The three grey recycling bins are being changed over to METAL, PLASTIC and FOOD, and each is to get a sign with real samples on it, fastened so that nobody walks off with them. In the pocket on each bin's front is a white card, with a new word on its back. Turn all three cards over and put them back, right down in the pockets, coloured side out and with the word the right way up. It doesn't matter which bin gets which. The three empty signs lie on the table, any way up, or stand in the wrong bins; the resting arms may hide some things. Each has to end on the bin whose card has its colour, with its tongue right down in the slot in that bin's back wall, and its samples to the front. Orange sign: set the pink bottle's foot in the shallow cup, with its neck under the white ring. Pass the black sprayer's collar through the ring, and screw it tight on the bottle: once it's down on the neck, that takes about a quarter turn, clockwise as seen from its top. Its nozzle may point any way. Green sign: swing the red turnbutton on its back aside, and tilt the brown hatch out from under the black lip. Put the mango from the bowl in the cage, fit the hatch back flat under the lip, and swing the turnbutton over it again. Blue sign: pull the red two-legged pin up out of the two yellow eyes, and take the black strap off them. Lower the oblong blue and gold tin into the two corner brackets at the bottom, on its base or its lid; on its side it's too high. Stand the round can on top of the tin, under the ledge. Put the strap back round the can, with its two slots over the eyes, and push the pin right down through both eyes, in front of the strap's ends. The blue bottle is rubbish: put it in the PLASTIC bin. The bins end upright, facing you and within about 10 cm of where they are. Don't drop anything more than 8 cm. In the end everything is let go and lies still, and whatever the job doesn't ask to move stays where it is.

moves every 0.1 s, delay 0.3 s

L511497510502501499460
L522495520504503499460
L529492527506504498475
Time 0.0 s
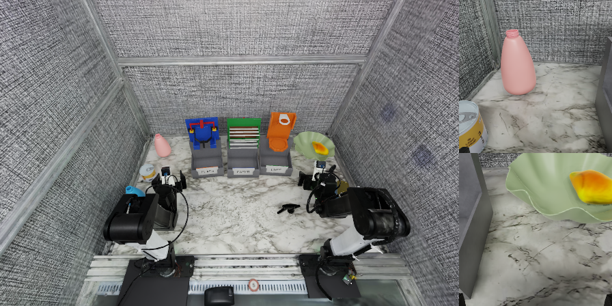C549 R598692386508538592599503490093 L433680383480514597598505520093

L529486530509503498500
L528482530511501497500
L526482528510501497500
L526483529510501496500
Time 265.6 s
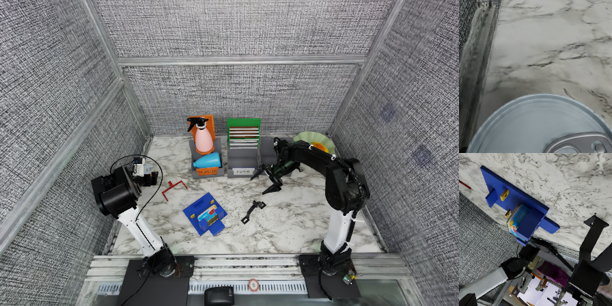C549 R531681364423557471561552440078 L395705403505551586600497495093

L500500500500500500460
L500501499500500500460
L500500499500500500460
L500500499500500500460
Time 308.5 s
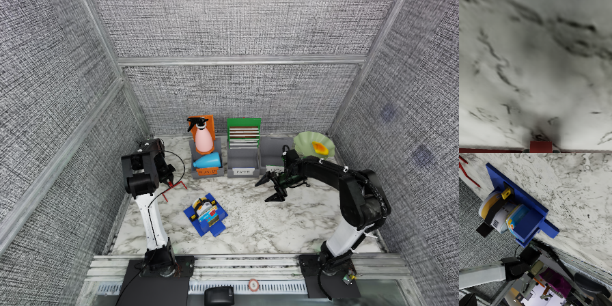C549 R534684357417552482552562442078 L425715384519596480575499566013

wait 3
L500489500
L500479500
L502469499
L504462498
L517466489
L529473481
L537480474
L528490479496499499490
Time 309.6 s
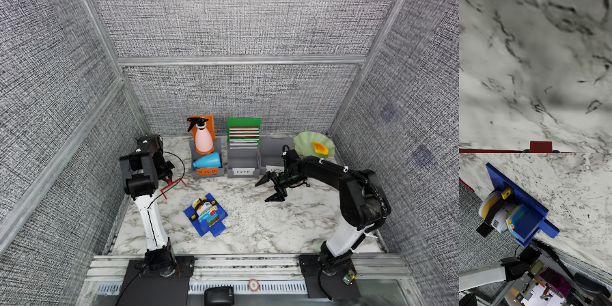C549 R534684357417552482552562442078 L427705384518597483576498565013

L526492481497498499490
L527492481497498500490
L532489477498498500490
L526490485
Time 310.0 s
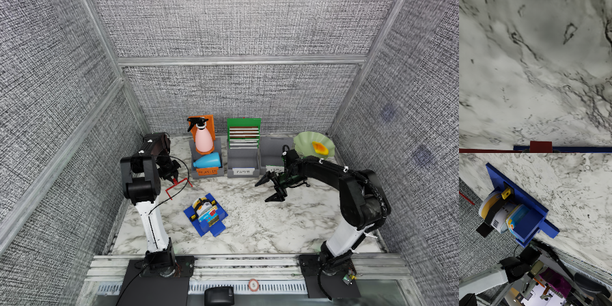C549 R534684357417552482552562442078 L437700377518596481577498564013

L526489486
L527490484498497499490
L521494485498497500490
L524493485498497500490
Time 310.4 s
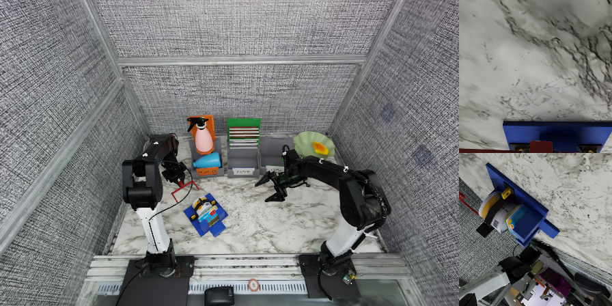C549 R534684357417552482552562441078 L446696372518597481577498563013

L523492484498497500490
L521497485497497500490
L519501486497498500490
L510511491497497500490
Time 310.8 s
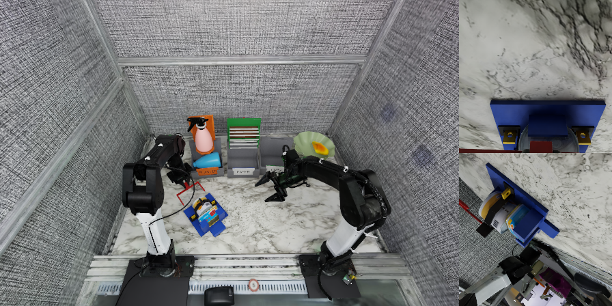C549 R534684357417552482552562441078 L453693368518597482577498564013

L504519495498497500490
L501523500
L501524503
L501525505
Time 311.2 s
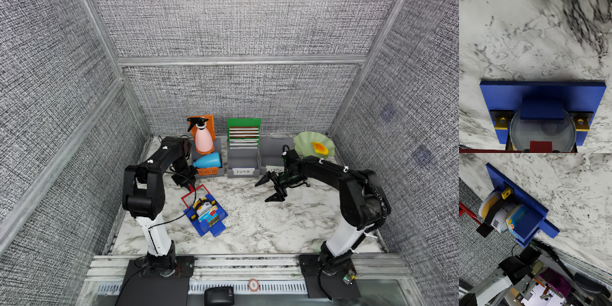C549 R534684357417552482552562441078 L458695364518596479576499565013

L501527505
L501521505
L501521505
L501522504
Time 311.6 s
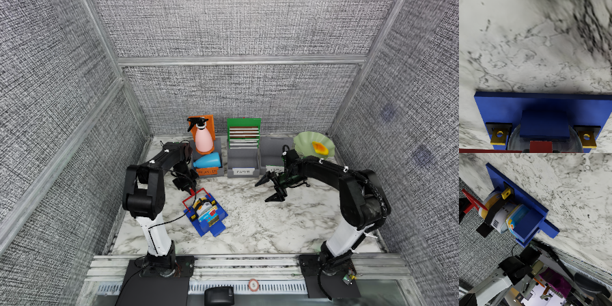C549 R534684357417552482552562441078 L458701364519596481576498565013

L500525501497500500490
L500521500496500500490
L500519501497500500490
L500518501
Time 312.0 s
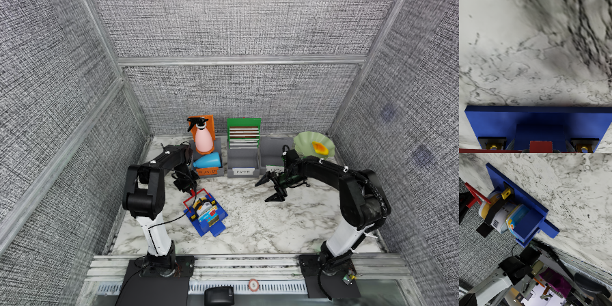C549 R534684357417552482552562441078 L458704365519597483576497565013

L500520499497500500490
L500521499496500500490
L500521499496500500490
L500517499496500500490
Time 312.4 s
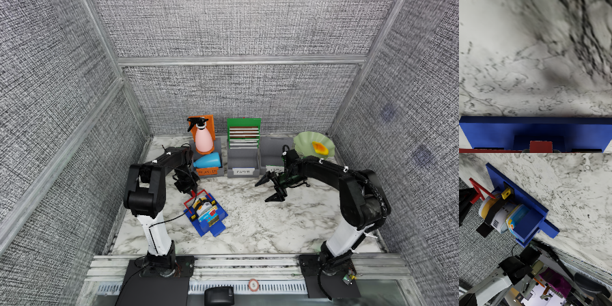C549 R534684357417552482552562441078 L458707365519597483576497565013

L500514499497500500490
L500512498497500500490
L500511498496500500490
L500511497496500500490
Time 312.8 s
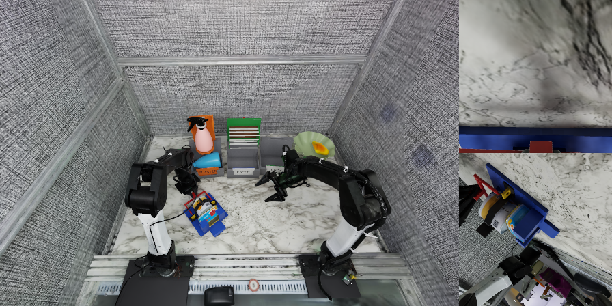C549 R534684357417552482552562441078 L458709365519597483576497565013

L500510498496500500490
L499509498497500500490
L499505499
hold
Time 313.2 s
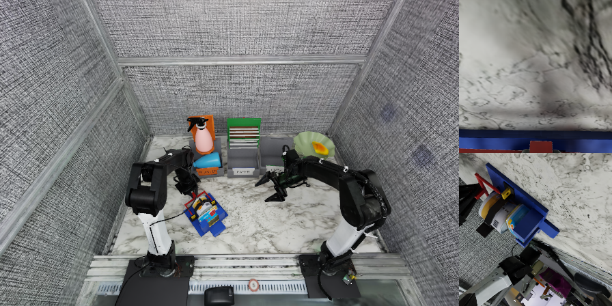C549 R534684357417552482552562441078 L458710365519596481576498565013

hold
hold
L501501498
L502501496
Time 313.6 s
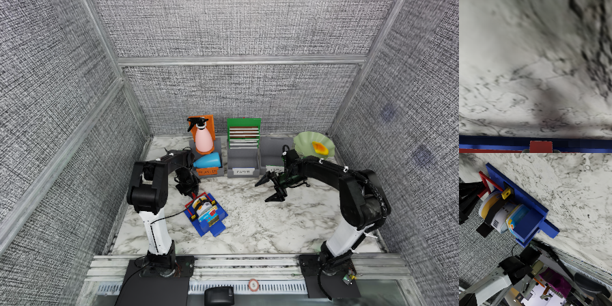C549 R534684357417552482552562441078 L458712364519596480576499566013

L503501494498500500490
L504500494
L505498494
L505498492498499499490
L505498491
L505497491
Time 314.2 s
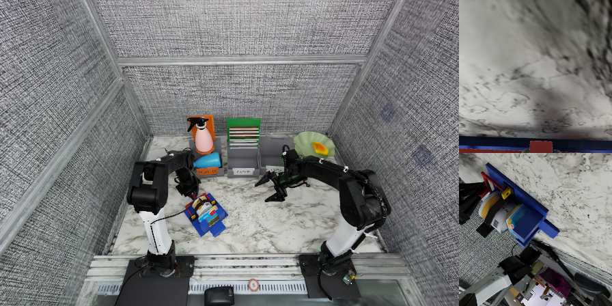C549 R534684357417552482552562441078 L459712364519596479576499565013

L506496490
L506496488
L505496488
L506497487
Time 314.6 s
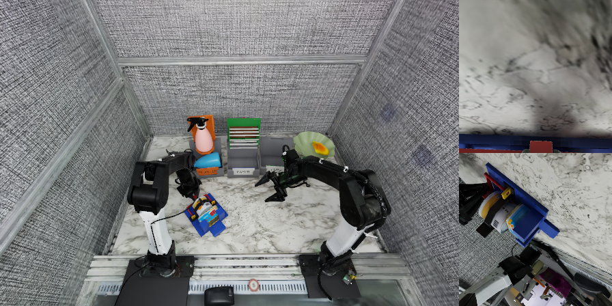C549 R534684357417552482552562441078 L460713362521595478575499566013

L500500500500500500490
L500500500
hold
hold
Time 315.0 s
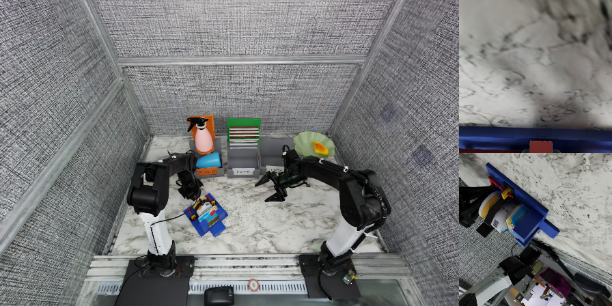C549 R534684357417552482552562441078 L462713360521595477575499566013

R498508496499501503500 L499500501500500500524
R497517491498502505500 L499500501500500500524
R497516491498502505500 L497489503500500500519
R497508496500501504500 L495478506
R496497503503501504500 L493467508
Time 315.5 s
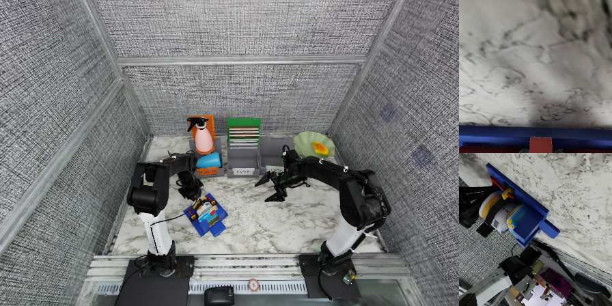C549 R535687355416551481551561439078 L462713360521595477575499566036

R497496502503500503500 L492461509500500501500
R498497500 L497465506502505505514
R498498499 L502470504504510509514
R499498498 L507475504507514513508
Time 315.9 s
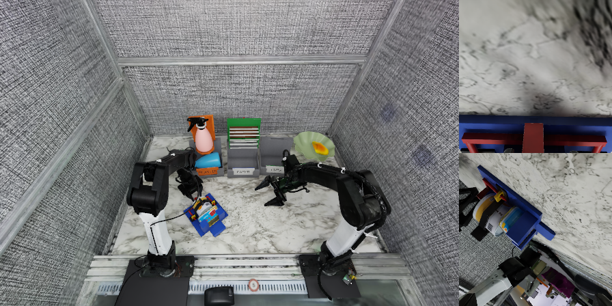C549 R534689355415550483549562439078 L461707364522595479575497566036

R499498498 L512476507509517516500
R499499498 L512476510512517517500
R499499499 L510476513513517518500
L507477514513516519500
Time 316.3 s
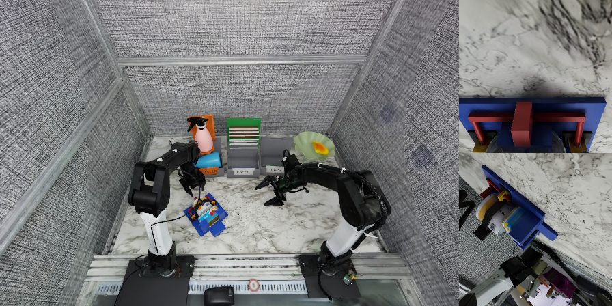C549 R534688355414549483548563439078 L466701366509598482584502554050

L507477515513516519500
L507478516513516519500
L507480516513517520500
L507482516512517520500
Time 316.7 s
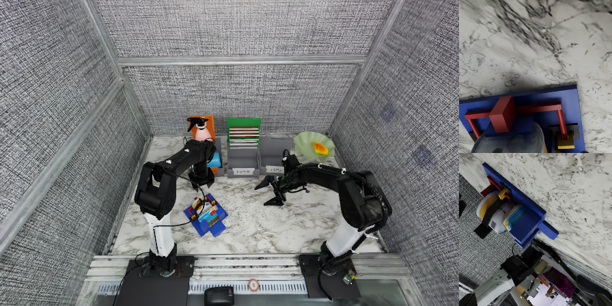C549 R534688355414548483548564440078 L472695370492599494592510539050

L507483517512517520500
L507482518513517520500
L507481519513517521500
L508480519514518521500
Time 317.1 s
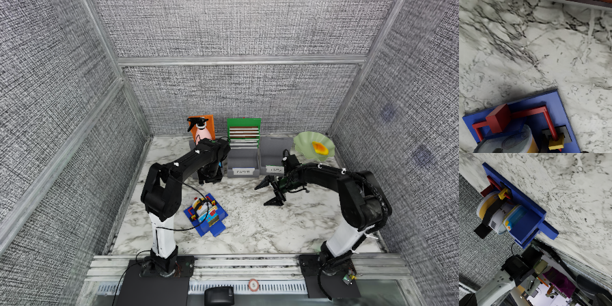C549 R534688355414548483548564440078 L477691373478597506595520525050

L509479520514518521500
L509479520514518520500
L511477522515518520500
L512477523515518520500
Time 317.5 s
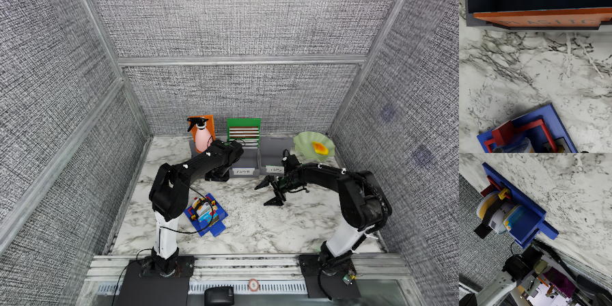C549 R534688355414548483548564440078 L482688376465591522594534511050

L514476524516518519500
L516476524516518519500
L516475524517518519500
L518474524517518518500
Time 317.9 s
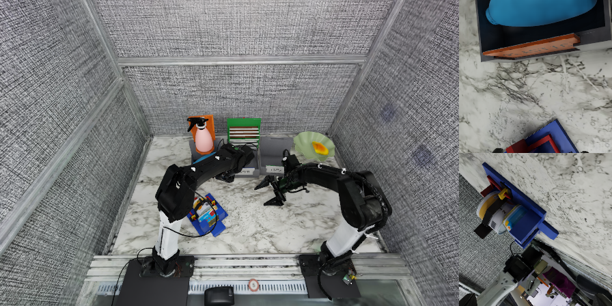C549 R534688355414548483548564440078 L488684380455580540586551496050

L518474524517518518500
L518475524517518518500
L518476522517518519500
L518476521517518519500
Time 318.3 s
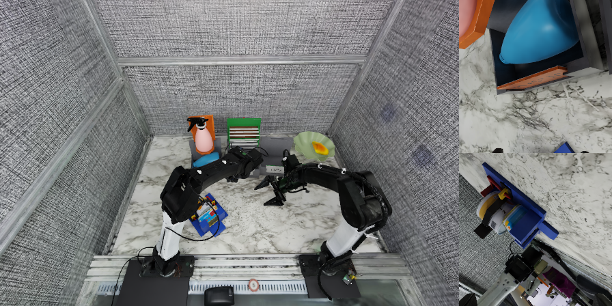C549 R534688355414548483548564440078 L494679385453568556577562488050

L520472521518518518500
L521468521519518517500
L522461521520518515500
L523454520521518513500
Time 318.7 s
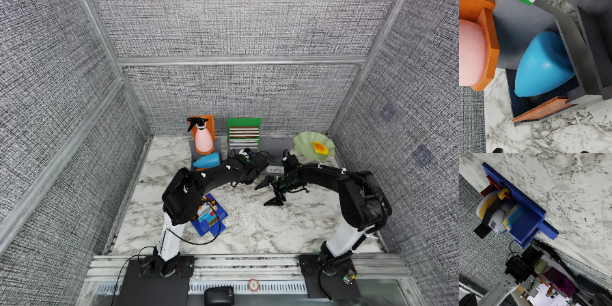C549 R534688354414548483548564440078 L499679389454554570560577480050

L525451520521517511500
L526450520522517510500
L526451520521517510500
L525450518521517510500
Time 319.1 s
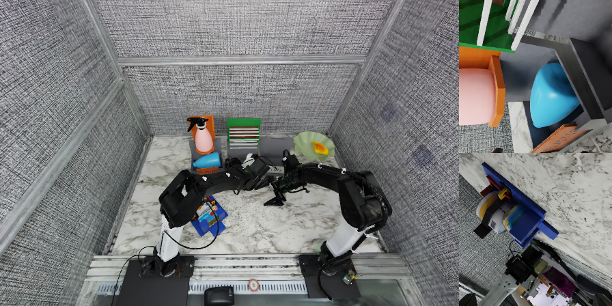C549 R534688354414548483548564440078 L504677393462539584540589477050

L525447518521517509500
L524448516520517507500
L523454514518516506500
L519462512516514505500
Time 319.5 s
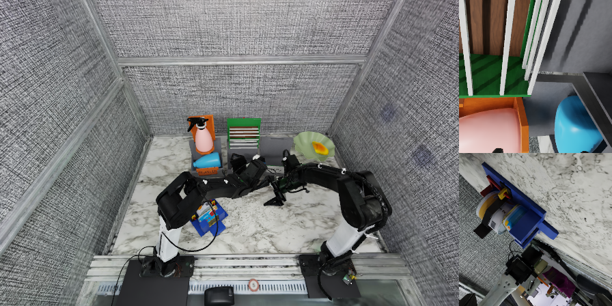C549 R534688354414548483548564440078 L511673397474523594520596481050

L512471509513510502500
L508478508510508502500
L507481507509507501500
L508482508509507501500
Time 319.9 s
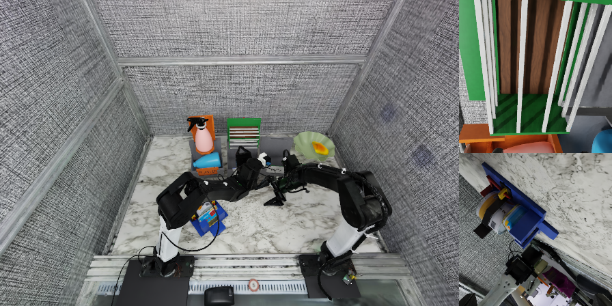C549 R534688354414548483548564440078 L517664400487510599509599491050

L508484508509507501500
L508485507508507502500
L506485506508506501500
L503485504507504499500
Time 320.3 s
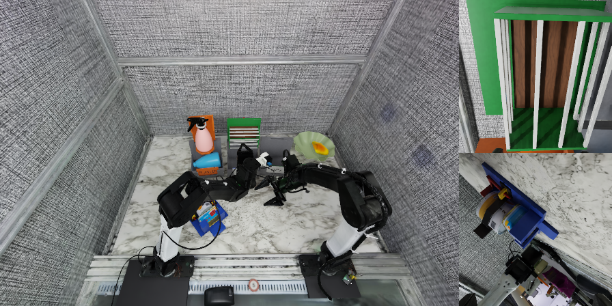C549 R534688354414548483548564440078 L520662401494505600502600495050

L501487503506503497500
L499489502505502496500
L499490502504501495500
L498490502504500495500
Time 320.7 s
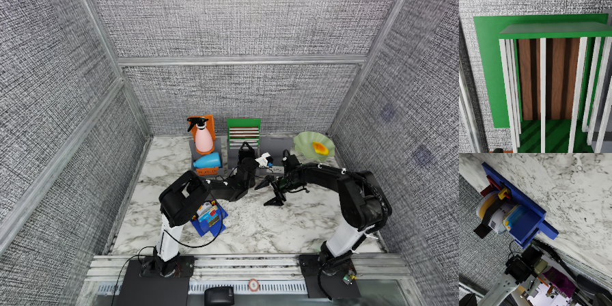C549 R534688354414548483548564440078 L522661402498502600499600497050

L498490502504500495500
L499492502503500496500
L500495501
hold
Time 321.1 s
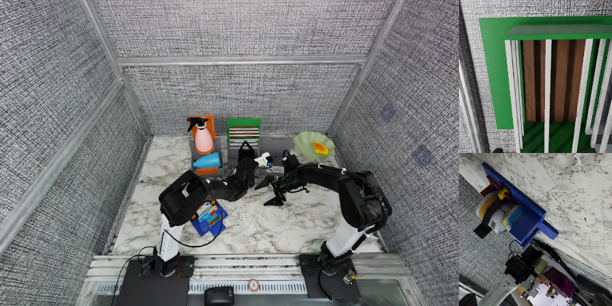C549 R534688354414548483548564440078 L521659403499500600501600500050

hold
hold
hold
hold
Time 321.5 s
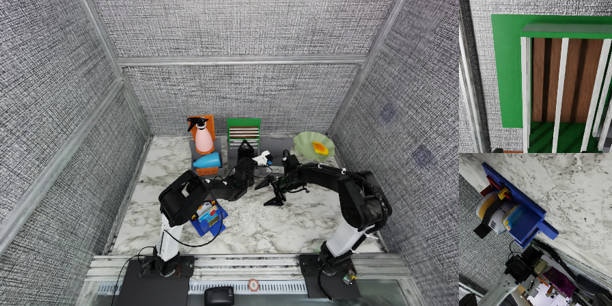C549 R534688354414548483548564440078 L521658403499499600503600501050

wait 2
L501499508
L500499517
L500499516
L499499517
L501499515
L503498515
L501498511
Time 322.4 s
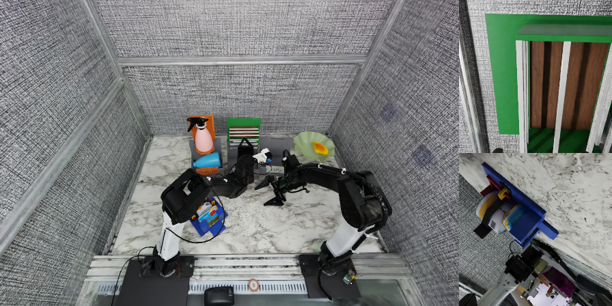C549 R534688354414548483548564440078 L521659408498499600503600502050

L501499509
L501499509
L501499511
L500499511
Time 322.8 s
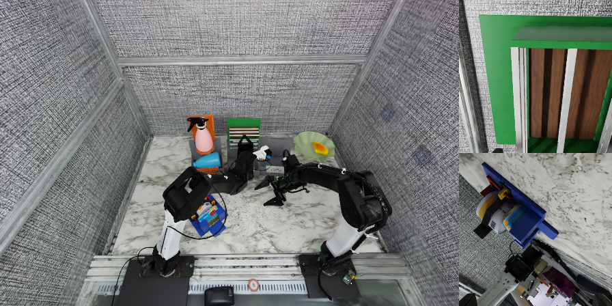C549 R534688354414548483548564440078 L521658411499499600502600501050

L500499511
L501499509
L501499506
L501499503
